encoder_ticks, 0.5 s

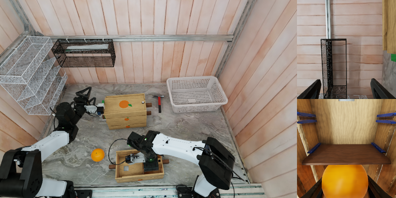R joints 60 91 61 -61 0 -35, 137 -77 69, 0 -1 -100, 100 8 0, 65. L joints -4 82 40 43 17 90, 437 226 251, 93 -36 -1, 0 1 -100, 77. Camera -119 -62 882, 63 -1 -77, -2 -100 0
2726,3089,2747,1358,2053,1649,65,2004,2977,2498,2532,2240,3075,77

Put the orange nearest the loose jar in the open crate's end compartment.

2723,3103,2712,1413,2055,1647,59,2004,2977,2498,2532,2240,3075,78
